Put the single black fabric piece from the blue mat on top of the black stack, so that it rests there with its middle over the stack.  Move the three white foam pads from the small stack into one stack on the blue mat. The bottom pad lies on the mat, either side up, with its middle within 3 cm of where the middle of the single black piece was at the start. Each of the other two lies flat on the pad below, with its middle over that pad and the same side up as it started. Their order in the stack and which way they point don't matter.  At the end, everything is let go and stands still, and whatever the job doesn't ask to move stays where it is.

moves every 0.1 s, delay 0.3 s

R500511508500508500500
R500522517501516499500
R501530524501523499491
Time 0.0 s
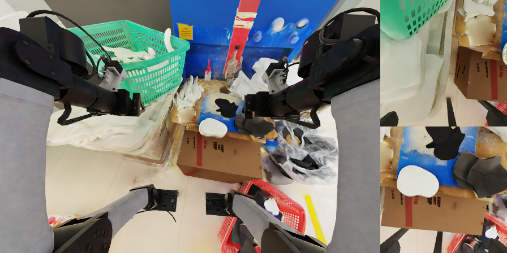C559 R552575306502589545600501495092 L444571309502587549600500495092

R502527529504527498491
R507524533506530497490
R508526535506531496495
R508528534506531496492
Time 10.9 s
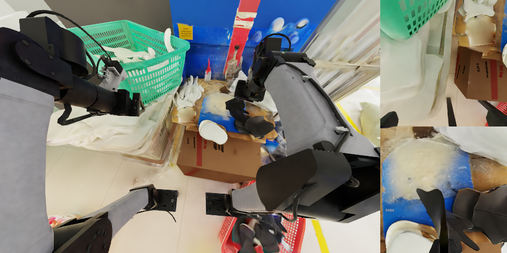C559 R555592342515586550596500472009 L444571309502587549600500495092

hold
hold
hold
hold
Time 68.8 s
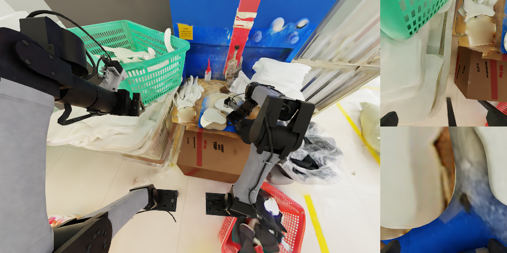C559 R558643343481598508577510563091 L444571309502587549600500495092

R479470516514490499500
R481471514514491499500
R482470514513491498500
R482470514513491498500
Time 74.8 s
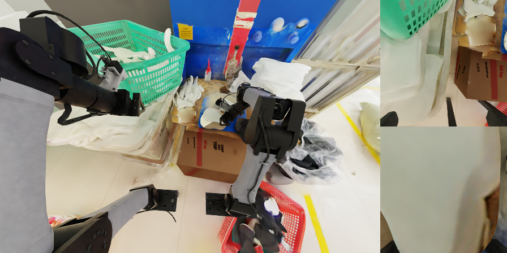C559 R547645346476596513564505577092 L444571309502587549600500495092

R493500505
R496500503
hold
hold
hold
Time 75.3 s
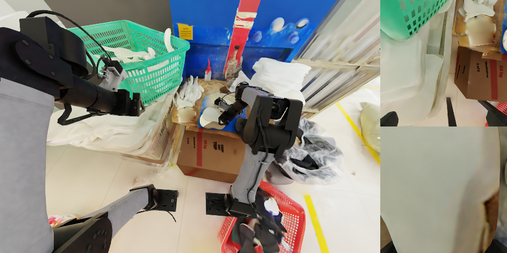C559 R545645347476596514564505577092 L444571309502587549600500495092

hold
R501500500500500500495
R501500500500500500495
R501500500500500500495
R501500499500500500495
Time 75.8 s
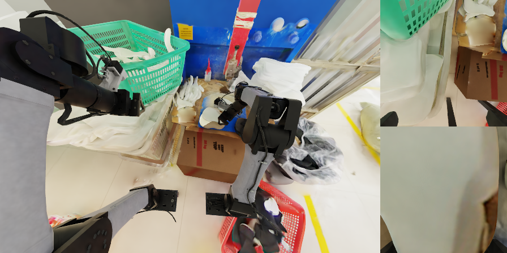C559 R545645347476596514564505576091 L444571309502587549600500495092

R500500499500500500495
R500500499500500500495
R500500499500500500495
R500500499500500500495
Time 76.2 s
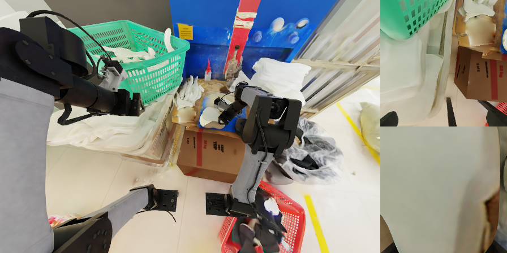C559 R545645348476596514564505576084 L444571309502587549600500495092

R500500498500500500495
R500500498500500500495
R500500499500500500495
R500500499500500500495
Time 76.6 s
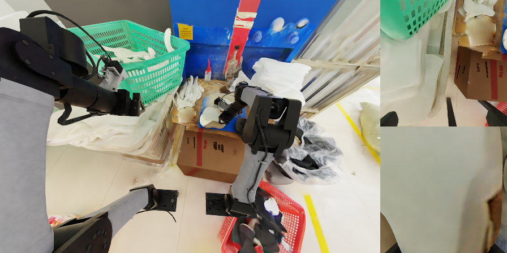C559 R545645348476596514564505576078 L444571309502587549600500495092

R500500498500500500495
R500500499500500500495
R501500499500500500495
R500500499500500500495
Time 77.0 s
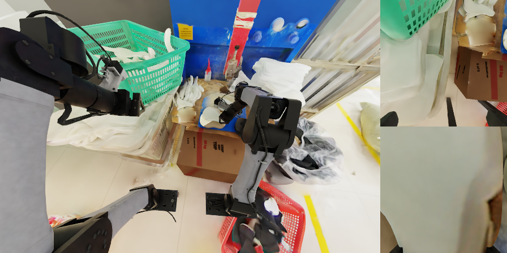C559 R545645348476596514564505576071 L444571309502587549600500495092

R500500499500500500495
R500500499500500500508
R500500498
hold
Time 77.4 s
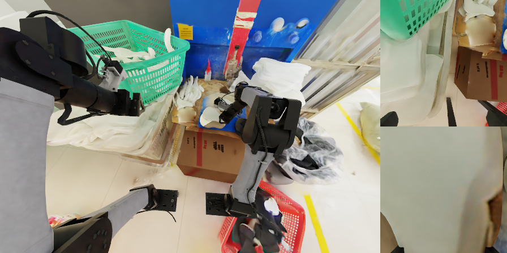C559 R545645348476596514564505576070 L444571309502587549600500495092

R500500498
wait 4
R502493497502501500500
R505486496504502500500
R509478493504503500500
R511471492504503500500
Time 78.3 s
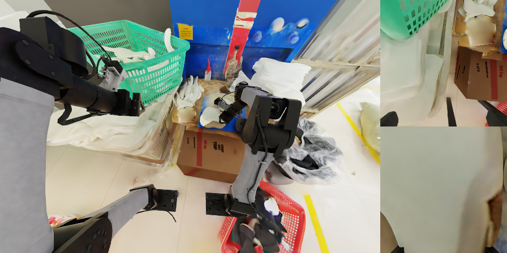C559 R545645348476596514564505576070 L444571309502587549600500495092

R512472495504503500500
R510474498504503500500
R505478499503502500500
R502481498
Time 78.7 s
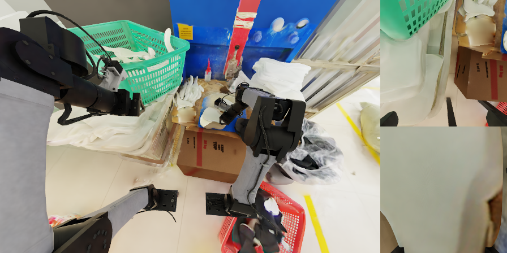C559 R546644346476596516565504576070 L444571309502587549600500495092

R502481498
R502481498
R502483499
R502488499
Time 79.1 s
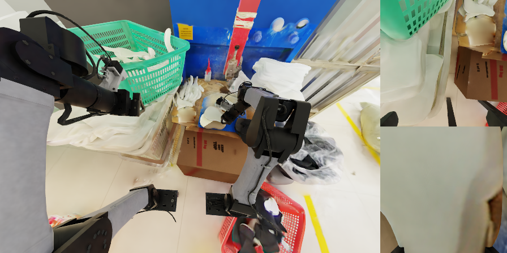C559 R547643346477596518566503575070 L444571309502587549600500495092

R502495499
hold
hold
R500500502
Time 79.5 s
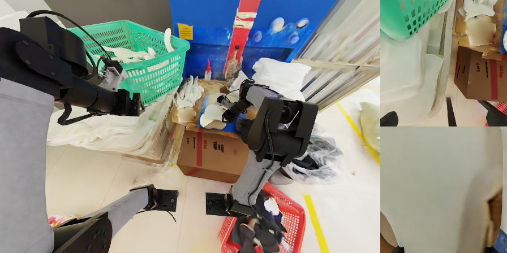C559 R547638345477595520567501575069 L444571309502587549600500495092

R500500503
R500500503
R500500503
R500500503
R500500503
R500500503
R500500502
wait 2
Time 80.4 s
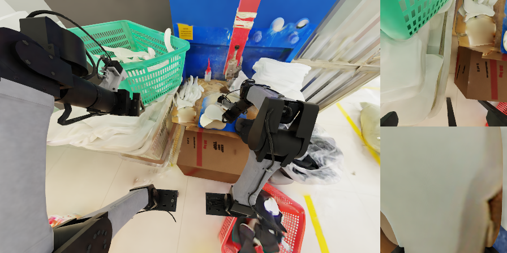C559 R548638345476595519567501574069 L444571309502587549600500495092

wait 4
R511501511500504501500
R521501521501508501500
R529504529500511501500
R531512526496512501500
R520516513493509501500
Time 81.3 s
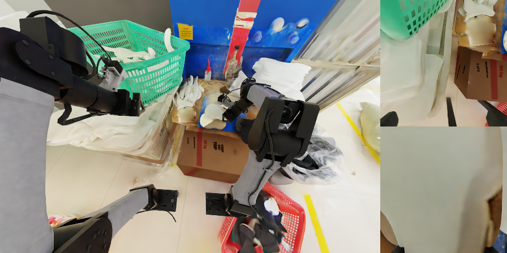C559 R549636348477595522568500574069 L444571309502587549600500495092

R514516509492508500500
R511514506491507500500
R514513510492506499500
R513515505492505498500
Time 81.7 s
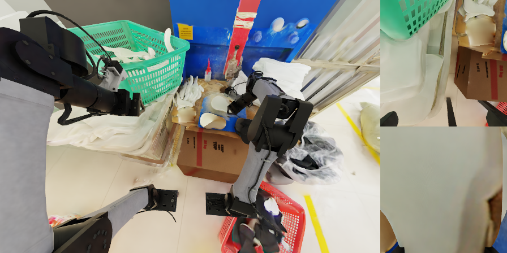C559 R557635359479594527575498566069 L444571309502587549600500495092

R512520499491505498500
R512521496491505497500
R512521497492504497500
R512520497492504497500
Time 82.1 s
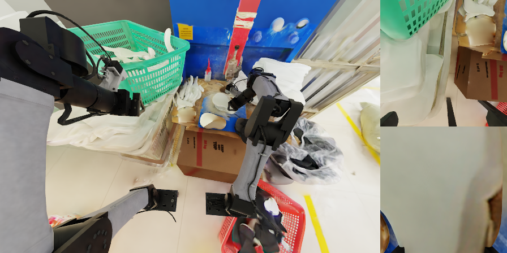C559 R560635365479594527578499563069 L444571309502587549600500495092

R510521495493503497500
R509523493493502497500
R508525491493502497500
R508525491493502497500
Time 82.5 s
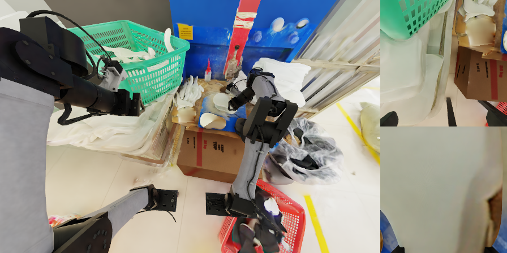C559 R561636367481595526579500561069 L444571309502587549600500495092

R507524491493502497500
R507524492493502497500
R507523492494501497500
R506522492494501497500
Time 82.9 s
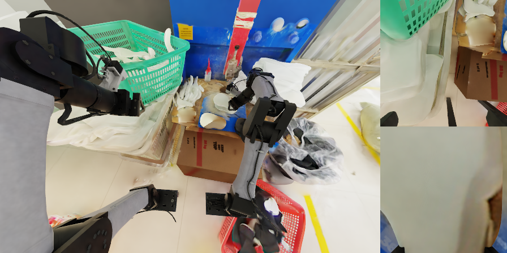C559 R561637367481595525580500560069 L444571309502587549600500495092

R506521492494501497500
R505520493495501498500
R504516494496501499500
R503508497
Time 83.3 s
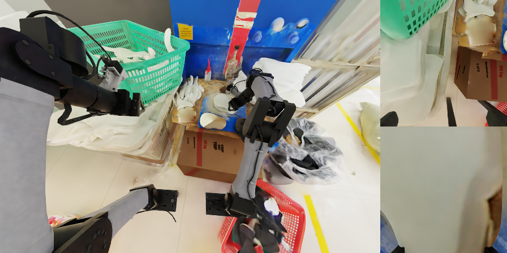C559 R562638366483596524580500560069 L444571309502587549600500495092

R502500500
R501497501
R500497501
R500497501
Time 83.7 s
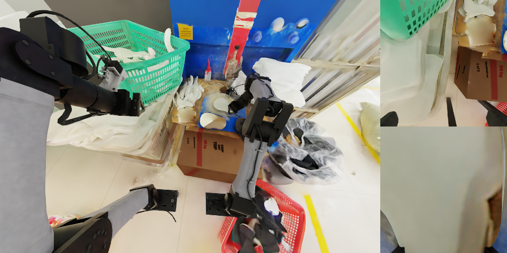C559 R563643364484597519581502559069 L444571309502587549600500495092

R500497502
R500497502
R500496502
R500497502
R500497502
R500497502
R500497501
R500497501
R500497501
R499497501
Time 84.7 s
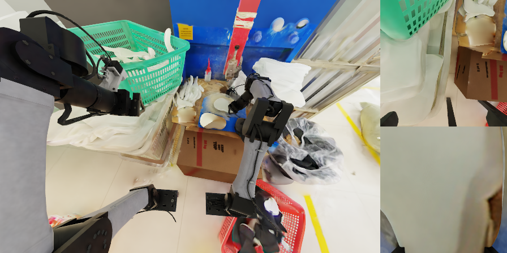C559 R563644364484597519581502559069 L444571309502587549600500495092

R499496501
R499497501
R499497501
R499497501500500500524
R499497501500500500524
R499497501500499500514
R500497501
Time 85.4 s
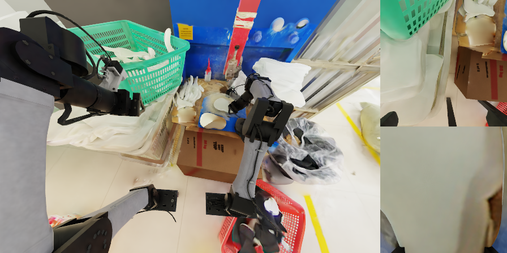C559 R563644364484597519581502559073 L444571309502587549600500495092

R500497502
R500497501
R499491497
R499485492
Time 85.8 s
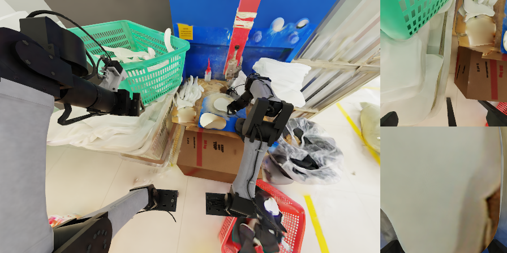C559 R563643364484597519581502559091 L444571309502587549600500495092

R494481483500496501500
R491478476501494501500
R485477467502491502500
R483478468506488502500
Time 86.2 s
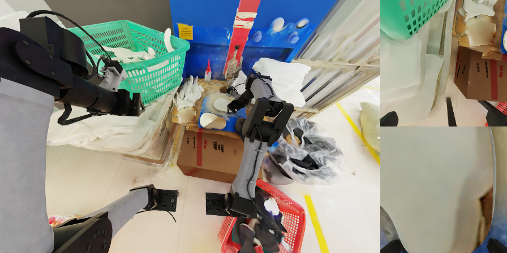C559 R563642365484597520581501559091 L444571309502587549600500495092

R480484470506486501500
R478489472506485500500
R477493477505485499500
R476496480503485498500
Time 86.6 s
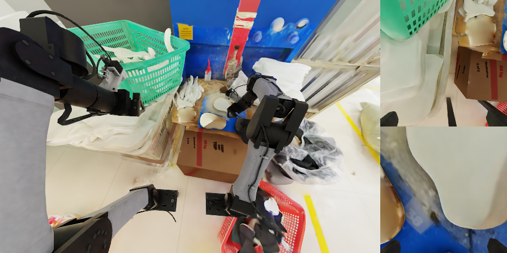C559 R559637353481597516577505564091 L444571309502587549600500495092

R477497485503486498500
R481497491503489498500
R485498490502491498500
R488498491501492497500
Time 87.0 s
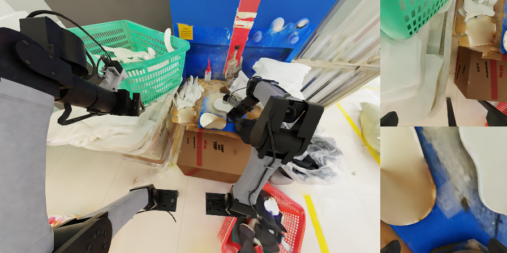C559 R554635344480597514570504572091 L444571309502587549600500495092

R488498489501492497500
R488498490501492497500
R490499489501493497500
R492499490501493496500
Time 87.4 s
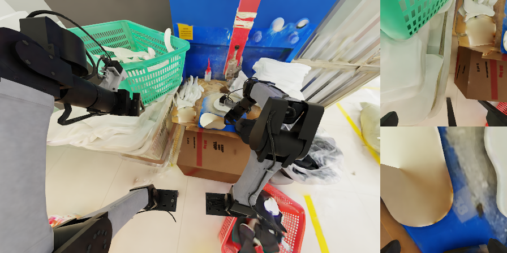C559 R550635341479597513565503576091 L444571309502587549600500495092

R491499490500493496500
R492499491500493496500
R494499493500495497500
R496499494501496497500
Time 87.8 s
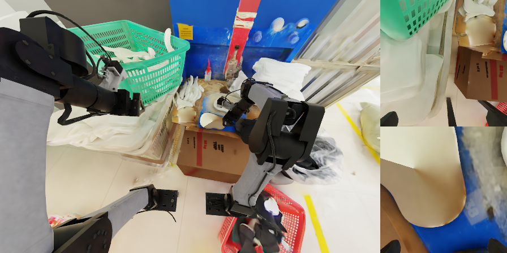C559 R548635339479597512561503579091 L444571309502587549600500495092

R497500494501497497500
R498499494501497497500
R497499496501497498500
R497499496501497498500
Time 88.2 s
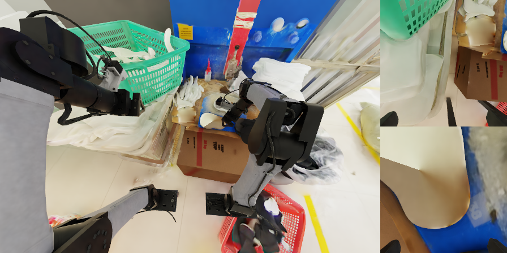C559 R547635338480597511559503580091 L444571309502587549600500495092

R498499497501497498500
R499500498
hold
hold
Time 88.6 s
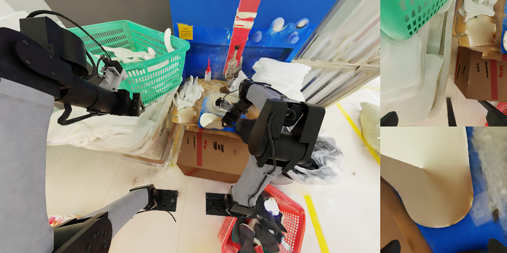C559 R546635337481597511558502581091 L444571309502587549600500495092

hold
hold
hold
R500508499500497501500
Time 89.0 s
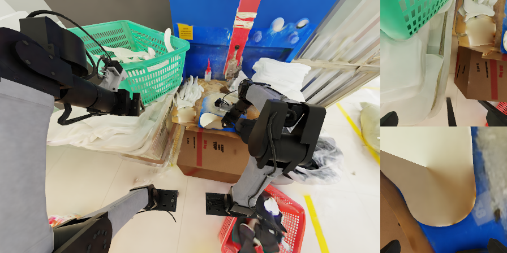C559 R546635337482598511557501582091 L444571309502587549600500495092

R501515498501494501500
R501516498501494501500
R502516499501495501500
R501514502501496501500
R501514502501497502500
R501514502500498502500
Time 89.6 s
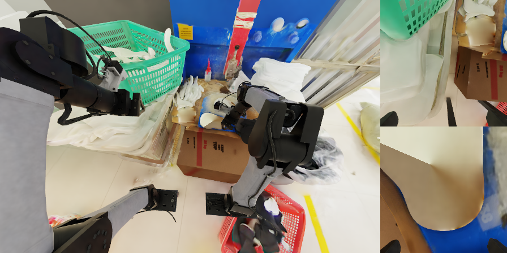C559 R546638336482598511553500585091 L444571309502587549600500495092

R500515501
R500517500
R500519499498500503500
R499519499498500503500
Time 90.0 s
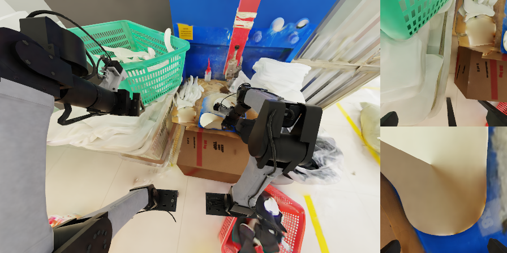C559 R546640336482598512549498587091 L444571309502587549600500495092

R499517500497501503500
R500515499497501503500
R499515499497501503500
R499515498497501503500
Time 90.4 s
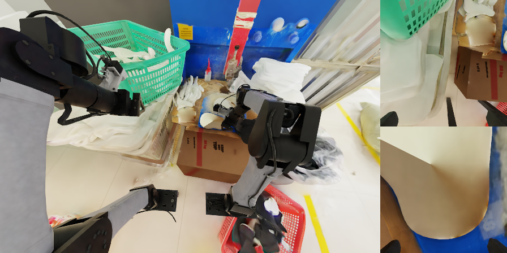C559 R546641336482598513548497587091 L444571309502587549600500495092

R499515498496501503500
R499514497496501503500
R499510498497501503500
R500502500
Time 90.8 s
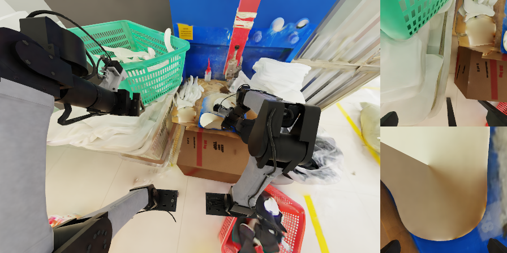C559 R546642337482597514548497587091 L444571309502587549600500495092

R501498501
R501498501
R500498501
R500498501
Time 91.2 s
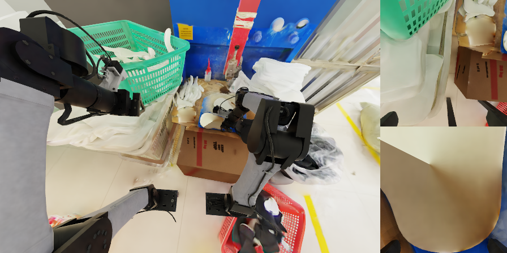C559 R546645336480597511549500587091 L444571309502587549600500495092

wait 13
R497499503
R495499504
R495500503
R493501502
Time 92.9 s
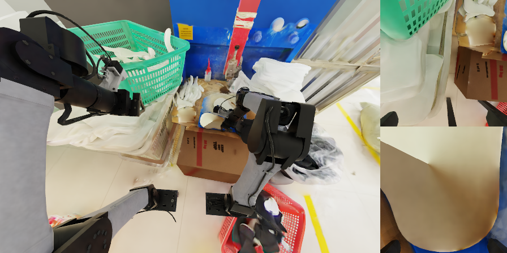C559 R546645336480597511549500587091 L444571309502587549600500495092

R491503502
R491503502
R489503503
R489505503
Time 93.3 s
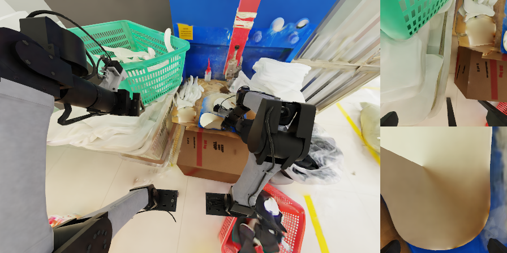C559 R546644338480597513550499587091 L444571309502587549600500495092

R490506502
R492507500
R494507498
R495507498
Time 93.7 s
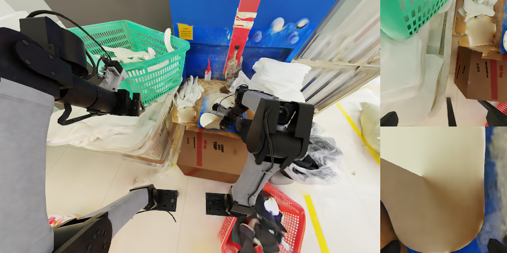C559 R544643339480597514550498587091 L444571309502587549600500495092

R495506498
R495507498
R496506498
R497504498
R499501498
